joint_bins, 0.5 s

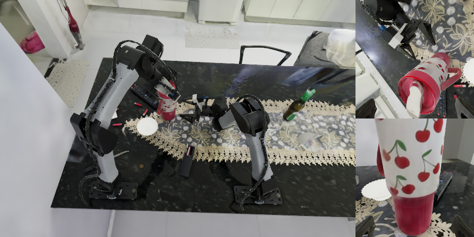R joints 24 137 62 77 -61 2, 392 20 83, 10 100 2, 100 -10 -1, 92. L joints -26 104 120 -81 17 108, 340 90 287, 25 -44 -86, -61 62 -49, 93. Camera -176 44 892, 53 0 -85, 3 -100 2

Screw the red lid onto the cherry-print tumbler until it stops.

125 123 124 126 125 126 255 128 128 128 128 128 128 255
